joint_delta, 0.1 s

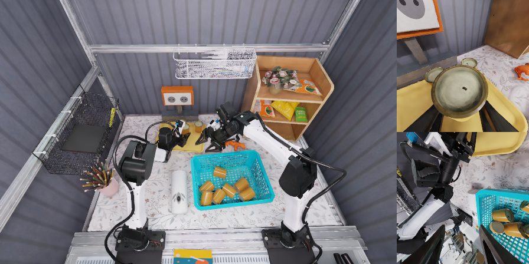R joints 33 113 108 -58 -41 49, 329 42 221, -7 73 -68, -13 -68 -72, 59. L joints -11 124 61 44 22 8, 528 135 81, 79 -54 -30, -57 -82 -1, 49. Camera -123 60 873, 63 0 -77, -2 -100 -1

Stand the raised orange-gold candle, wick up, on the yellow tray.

R486469451514534394499 L491571535578477467457
